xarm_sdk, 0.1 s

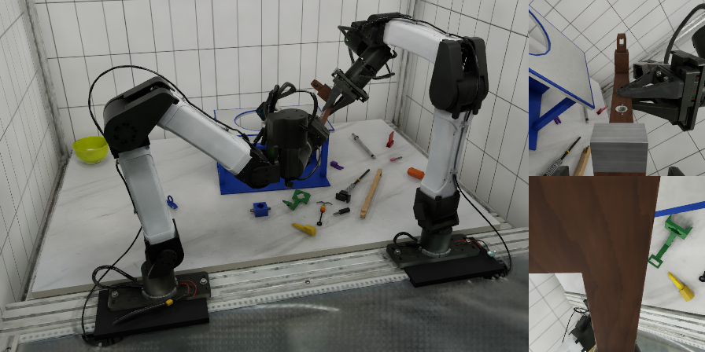R 287 -138 254, 8 63 -77, -38 -70 -61, 12. L 171 -51 261, 88 -48 0, -29 -55 78, 55. Camera -759 259 685, 85 -19 -49, -22 -98 0
right.set_servo_cartesian([286.9, -138.4, 254.0, -141.9, 10.8, -20.4])
right.set_gripper_position(110)
left.set_servo_cartesian([171.4, -50.8, 260.7, 90.3, -38.4, 61.3])
left.set_gripper_position(511)

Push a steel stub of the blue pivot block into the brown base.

right.set_servo_cartesian([287.0, -138.5, 253.8, -141.9, 10.8, -20.3])
right.set_gripper_position(0)
left.set_servo_cartesian([176.7, -56.7, 260.4, 90.0, -37.2, 61.1])
left.set_gripper_position(505)
